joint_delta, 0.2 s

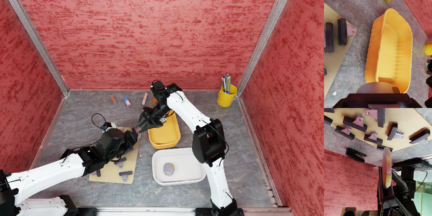R joints 30 126 120 -77 -50 86, 319 31 198, -32 69 -65, -82 -54 -17, 19. L joints -45 72 41 -6 -14 -73, 287 74 159, 71 -37 -60, 25 -66 71, 59. Camera -128 -62 888, 63 0 -77, 0 -100 0

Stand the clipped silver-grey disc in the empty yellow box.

R499522493498547501499 L501501497499501502458
